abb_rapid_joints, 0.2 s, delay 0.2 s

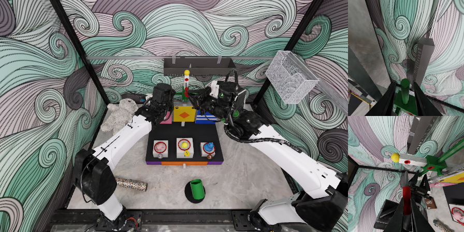R joints 36 87 89 -12 -3 79, 386 -4 416, 77 62 -16, 0 -25 -97, 16. L joints -30 100 91 -13 -19 -101, 489 83 322, 93 -16 -34, 34 1 94, 35. Camera -55 59 792, 65 0 -76, 0 -100 0
T_ROB_R: MoveAbsJ [36.0,87.3,89.1,-11.7,-2.7,78.5], vmax, fine, tool0;
T_ROB_R: g_MoveTo 15.7;
T_ROB_L: MoveAbsJ [-29.8,99.7,91.1,-12.6,-18.7,-100.8], vmax, fine, tool0;
T_ROB_L: g_MoveTo 35.5;

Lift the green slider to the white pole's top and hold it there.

T_ROB_R: g_MoveTo 0.0;
T_ROB_L: MoveAbsJ [-29.8,99.8,91.3,-12.6,-18.7,-100.7], vmax, fine, tool0;
T_ROB_L: g_MoveTo 8.7;
